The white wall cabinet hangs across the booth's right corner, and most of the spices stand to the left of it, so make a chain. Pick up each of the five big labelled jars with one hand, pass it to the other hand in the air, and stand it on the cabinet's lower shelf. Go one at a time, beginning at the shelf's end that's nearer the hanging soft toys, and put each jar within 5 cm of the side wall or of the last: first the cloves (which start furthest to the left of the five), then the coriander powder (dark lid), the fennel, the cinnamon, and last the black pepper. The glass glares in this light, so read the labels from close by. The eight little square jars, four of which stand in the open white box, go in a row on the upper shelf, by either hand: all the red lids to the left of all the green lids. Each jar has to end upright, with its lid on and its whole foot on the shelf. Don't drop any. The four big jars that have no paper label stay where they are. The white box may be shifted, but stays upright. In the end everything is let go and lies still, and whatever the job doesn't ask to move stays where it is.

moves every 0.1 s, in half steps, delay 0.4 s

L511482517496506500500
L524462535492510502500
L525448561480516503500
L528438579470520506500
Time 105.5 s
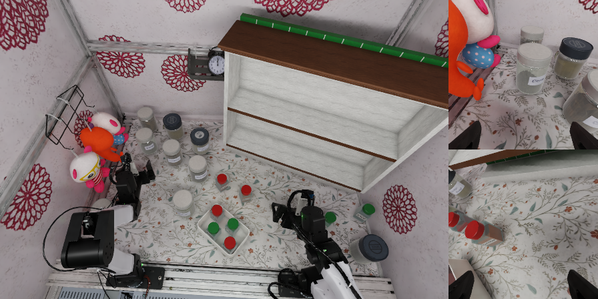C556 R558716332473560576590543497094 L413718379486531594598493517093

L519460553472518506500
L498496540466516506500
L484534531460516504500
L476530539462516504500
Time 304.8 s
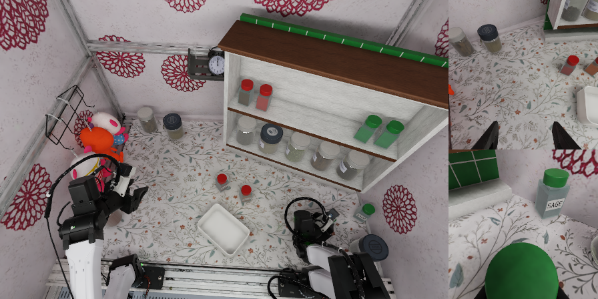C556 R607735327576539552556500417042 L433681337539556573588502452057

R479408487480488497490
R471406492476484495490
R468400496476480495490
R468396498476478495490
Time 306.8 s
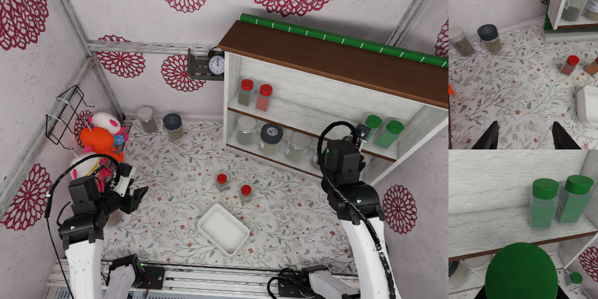C556 R590641353547538580586503449042 L433681337539556573588502452057

R499482516502492500490
R499478518504494500490
R499476516506494500490
R499478510506494500490
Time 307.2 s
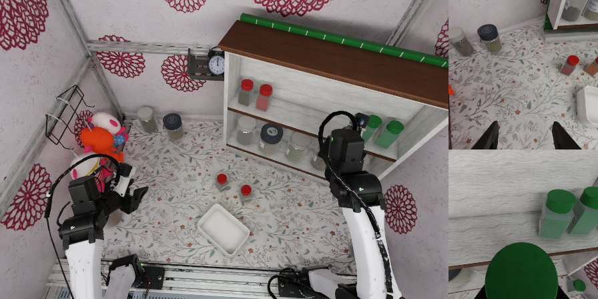C556 R590642356544541580588500452042 L433681337539556573588502452057

R498478506506496500490
R498476504508496500490
R498474504508496500490
R498476504508496502490
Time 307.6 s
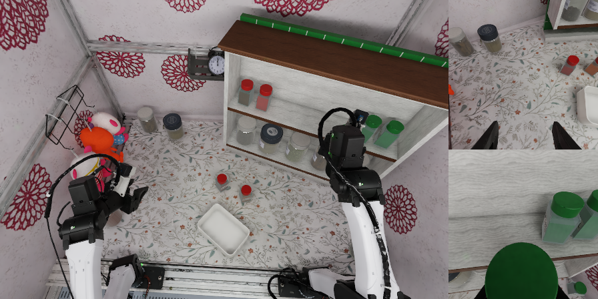C556 R591642358543542580588499453042 L433681337539556573588502452057

R498476504508496502490
R498478502508498502490
R498484502
R498492502
R498496502
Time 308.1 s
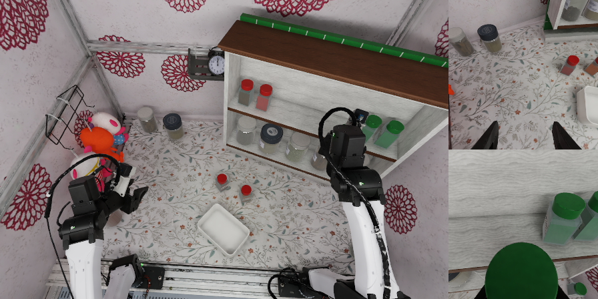C556 R591641358542541581589500454042 L433681337539556573588502452057

hold
hold
hold
hold
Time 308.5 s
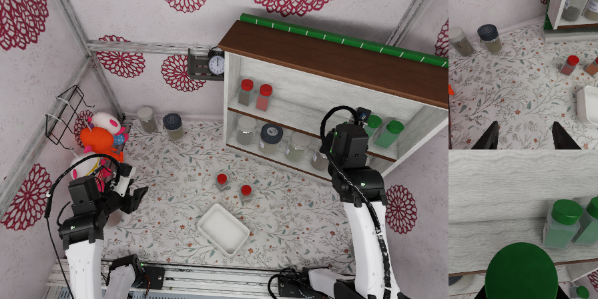C556 R590639359541539582589501455042 L433681337539556573588502452057

hold
R509518520496500498490
R518536539492500498490
R529532560494500498490
R534524566498498498490
R530512562502498500490
R521496547506496500490
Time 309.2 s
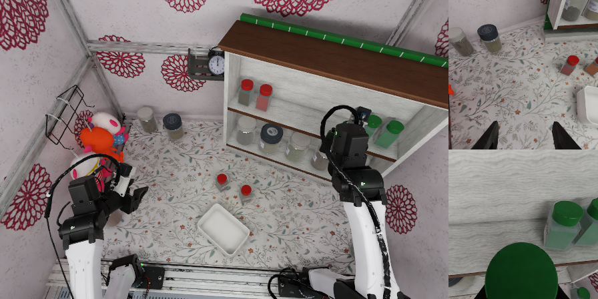C556 R591639361542539582589501455042 L433681337539556573588502452057

R514490537508496500490
R512490529508496500490
R511496525
R511500523
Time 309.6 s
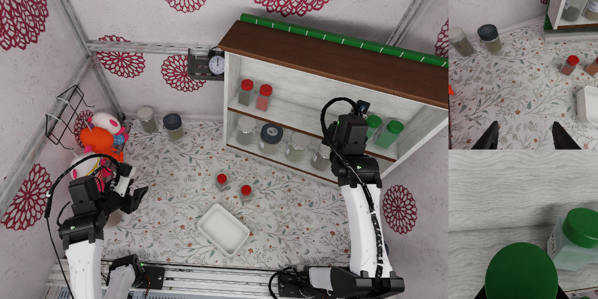C556 R597644371542541581589500454042 L433681337539556573588502452057

R509502522
R507500516
R507502512
R507504510
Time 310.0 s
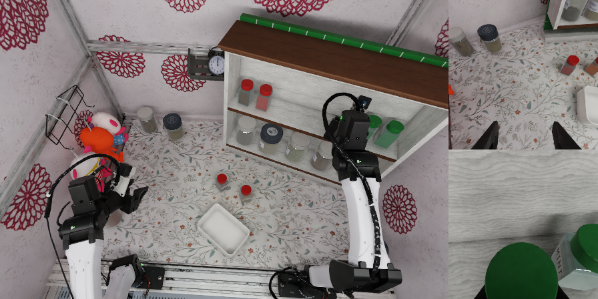C556 R599644375541539582589501455042 L433681337539556573588502452057

R507508510500500500490
R506512508
R504514508
R504512504
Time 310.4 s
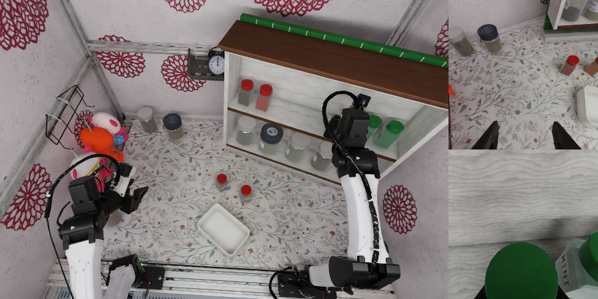C556 R599644377541538583589501455042 L433681337539556573588502452057

R504510502
R504508502
R504508502
R504508502
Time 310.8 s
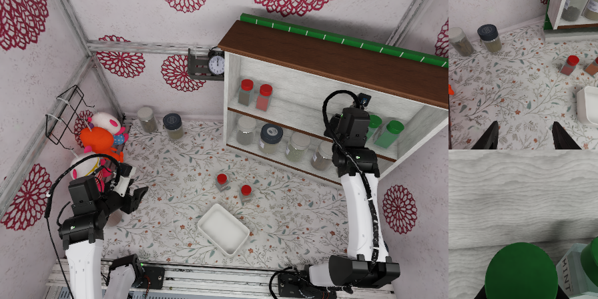C556 R600645378541538583589501455042 L433681337539556573588502452057

R502508502
R500508502
R500510502
R500508500
R500506500
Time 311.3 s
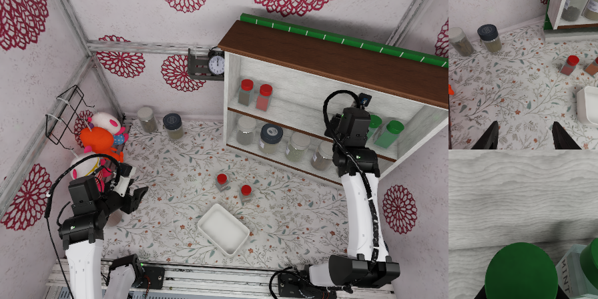C556 R600645378541538583589501455042 L433681337539556573588502452057

hold
hold
R500502500500500500514
R500502500500500500513
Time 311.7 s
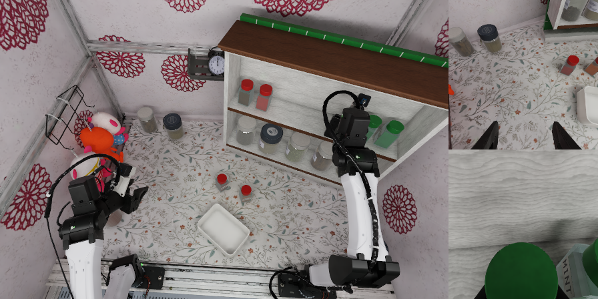C556 R600646378541539583589501455042 L433681337539556573588502452057

R500504500498500500510
R500506498
R500508496
R500508496
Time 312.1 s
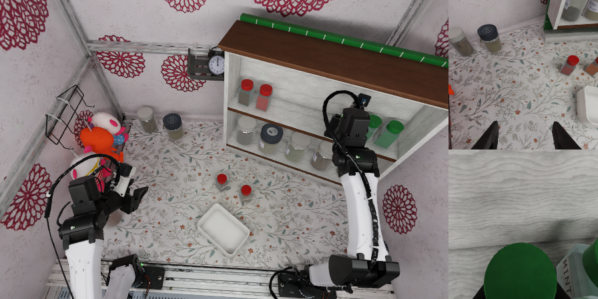C556 R600645378541538583589501455054 L433681337539556573588502452057

R487506475
R475504451494502498500
R464502426
R459490408
R470494400502506500500
R486506399502510500500
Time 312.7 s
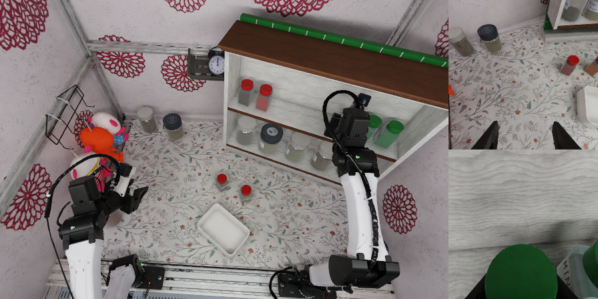C556 R600647377541540582589500455054 L433681337539556573588502452057

R511528405502516500500
R525538412504520502500
R536538420506522502500
R538536430508522502500
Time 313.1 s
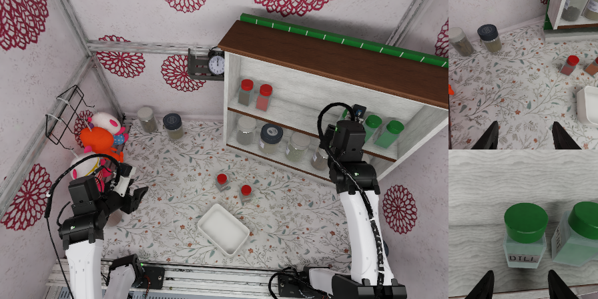C556 R593646363540539583590499456054 L433681337539556573588502452057

R540536436510522501500
R545540439510522501500
R532522460510516501500
R532522466510516501500
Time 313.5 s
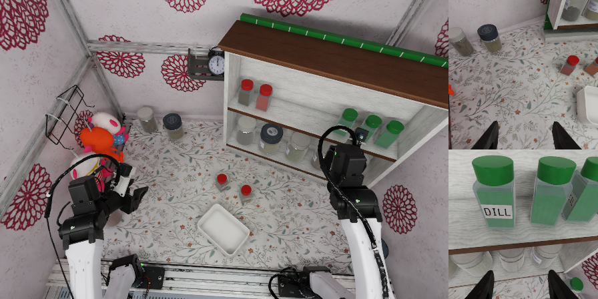C556 R596654350546540579587498451054 L433681337539556573588502452057

R534530468510514501500
R542548462508516502500
R546550461508516502500
R544546471510514501500
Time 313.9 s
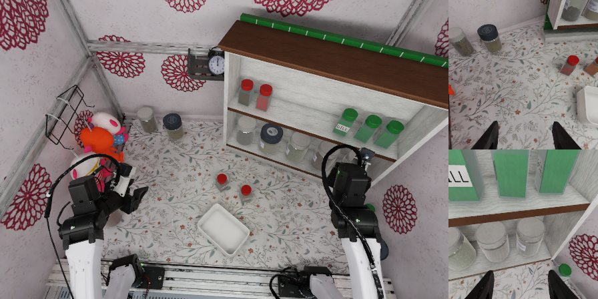C556 R601661342552539576583499444054 L433681337539556573588502452057

R547546477508514500500
R529526488508508500500
R530524494510508497500
R536530498510510497500
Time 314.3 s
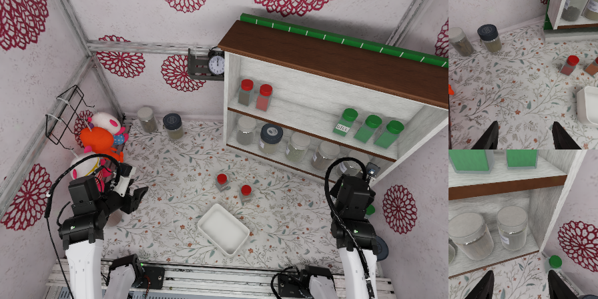C556 R611674334560540569575500434054 L433681337539556573588502452057

R550548493508514498500
R536528498508508498500
R534524506508506496500
R539526514508508496500
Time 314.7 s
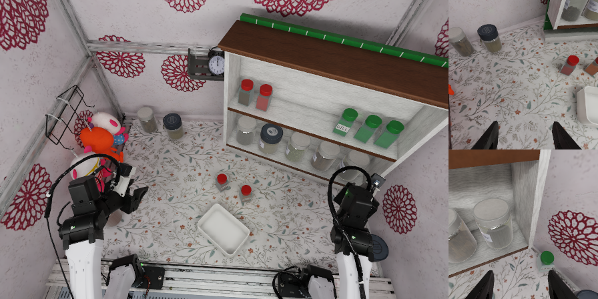C556 R616680331564539565571501430054 L433681337539556573588502452057

R549548513506512498500
R539540512504508498500
R541534514508508496500
R547530517512510493500
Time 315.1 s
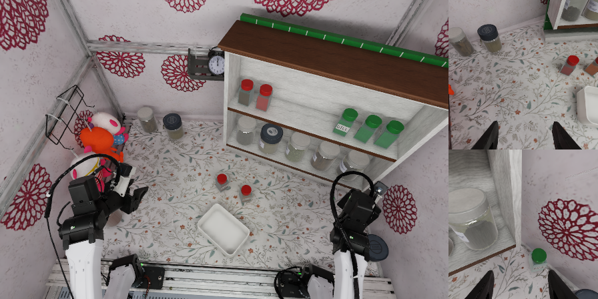C556 R624690330570540559565500424054 L433681337539556573588502452057

R555536517512514493500
R539518514512510493500
R541516512512510491500
R545514510513512489500
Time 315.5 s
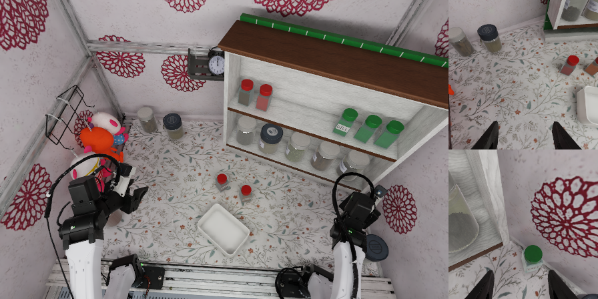C556 R632702331573543553559498420054 L433681337539556573588502452057

R550526507512516491500
R544526506510514491500
R534512506511512489500
R528502506513510489500
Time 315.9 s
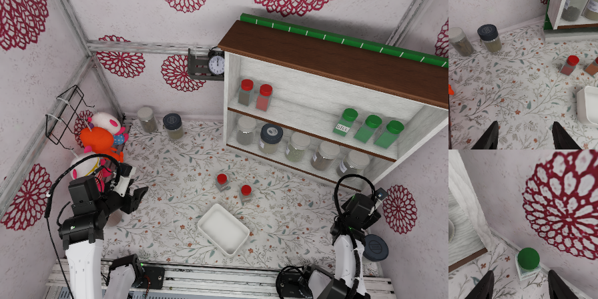C556 R637709332576543549555499417054 L433681337539556573588502452057

R522500507512508491500
R518500503510506493500
R516498503508506494500
R514502501508506496500
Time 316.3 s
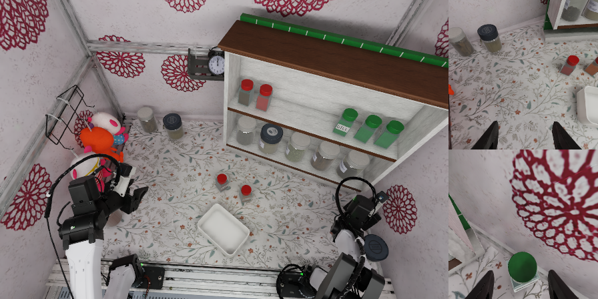C556 R642717333578543546552498414054 L433681337539556573588502452057

R512504501506504496500
R512508499506504496500
R510504499506504496500
R506500502504504496500
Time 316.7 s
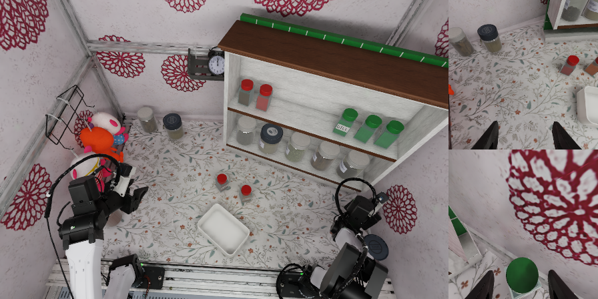C556 R644719334579541546551499414054 L433681337539556573588502452057

R504492502504502496500
R504492500
R502492498
R502494498
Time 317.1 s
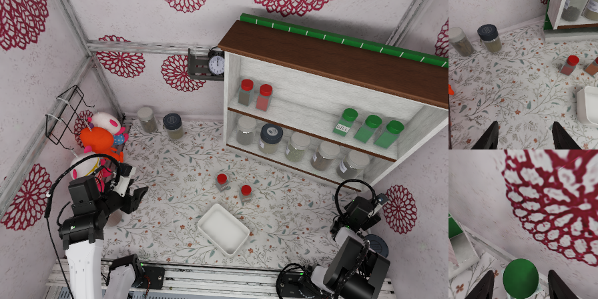C556 R645721334579540545550500413054 L433681337539556573588502452057

R502496498
hold
hold
hold
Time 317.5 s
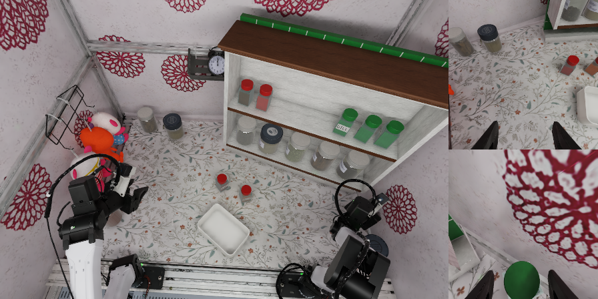C556 R646720335580539546550500413054 L433681337539556573588502452057

hold
hold
hold
R500520506502498502520
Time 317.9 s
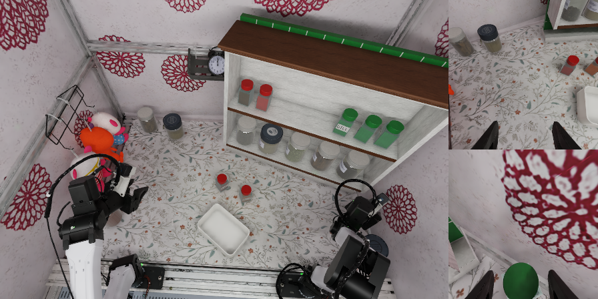C556 R646720334581538545549500413054 L433681337539556573588502452057

R501540510502496504520
R503556512502496504511
R505548514
R509530516508496498500
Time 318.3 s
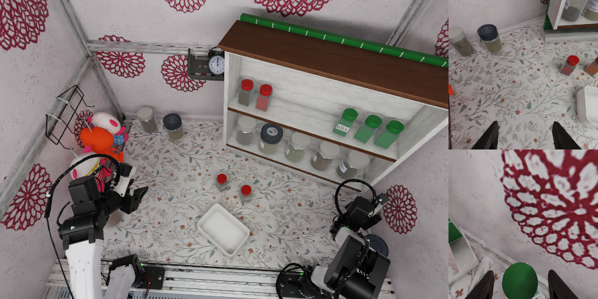C556 R646721334581539545549500413068 L433681337539556573588502452057

R511514515512496495500
R511510513512496495500
R507502512510496497500
R507500512508498498500
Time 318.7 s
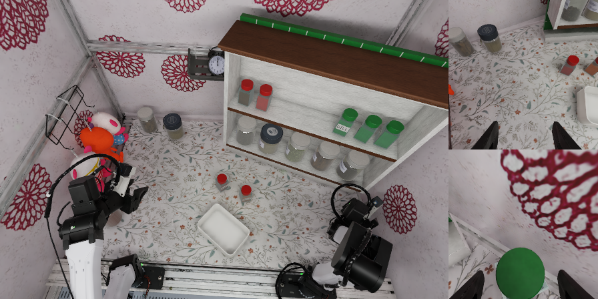C556 R646731334579542544549498413074 L433681337539556573588502452057

R507500512506498498500
R506510508
R508514508
R510512505502500500500
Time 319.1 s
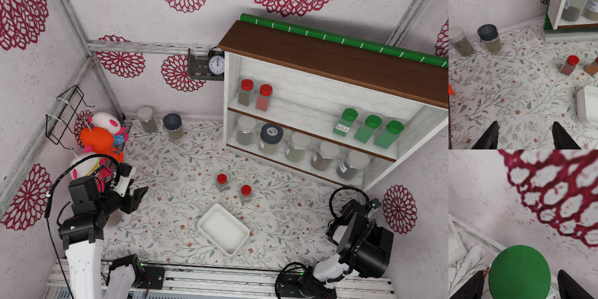C556 R647733335580540545549500413074 L433681337539556573588502452057

R508508506
R506500508
R506494508
R506496508
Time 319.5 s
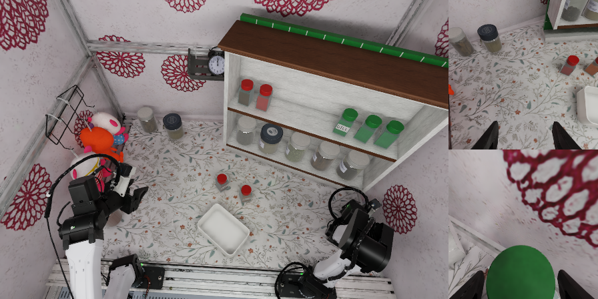C556 R648736335580540544548500413074 L433681337539556573588502452057

R506496508
R504496508
R504496508
R502498508
